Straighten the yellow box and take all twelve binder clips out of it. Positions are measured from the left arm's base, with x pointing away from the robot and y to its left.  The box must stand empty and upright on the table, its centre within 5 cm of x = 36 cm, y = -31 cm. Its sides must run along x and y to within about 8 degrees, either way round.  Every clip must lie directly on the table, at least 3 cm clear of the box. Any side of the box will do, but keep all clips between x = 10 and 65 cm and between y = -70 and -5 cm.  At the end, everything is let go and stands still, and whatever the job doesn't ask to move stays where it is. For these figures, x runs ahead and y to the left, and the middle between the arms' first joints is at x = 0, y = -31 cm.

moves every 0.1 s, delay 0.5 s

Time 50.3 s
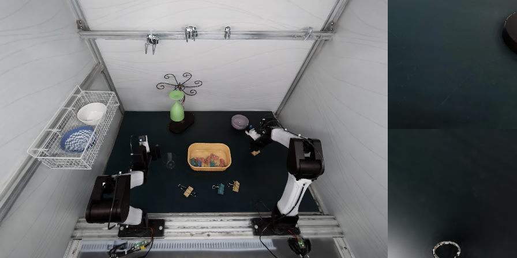C550 R594716394491595530586492551033 L437697382494542590599493510088

R425487472483541505500
R428501469480546503500
R433507471480550501505
R434505474482552499505
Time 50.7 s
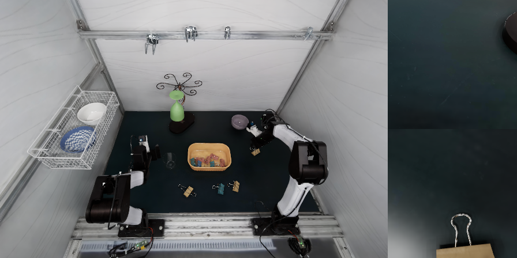C550 R589703391490595528589496546033 L437697382494542590599493510088

R436502476485552497505
R437500476486552495500
R453499478488545494500
R467499480490538493500
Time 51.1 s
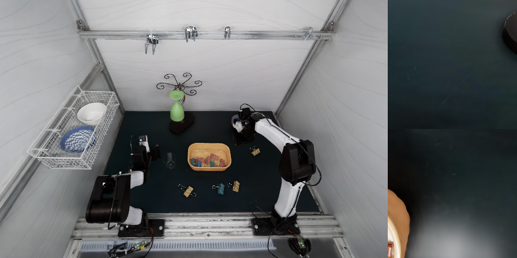C550 R560697386490598517598507518034 L437697382494542590599493510088

R490497484493527493500
R504495491496517494500
R511495494497510495500
R510495497499505495500
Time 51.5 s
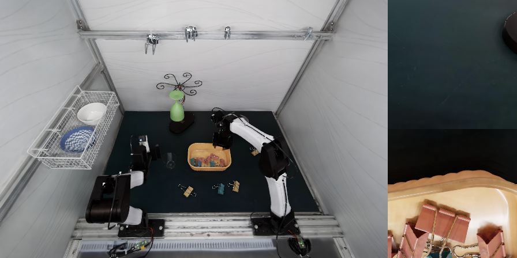C550 R537699381493600506597509479040 L437697382494542590599493510088

R509494499500503496500
R508494500500502496500
R507495501500501497500
R506498502501500497500
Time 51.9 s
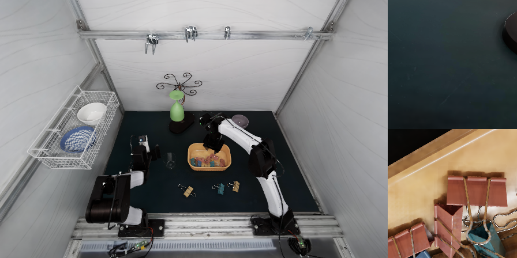C550 R526701376496600499587503451040 L437697382494542590599493510088

R506501501
R504502501
R502502500
R501502499
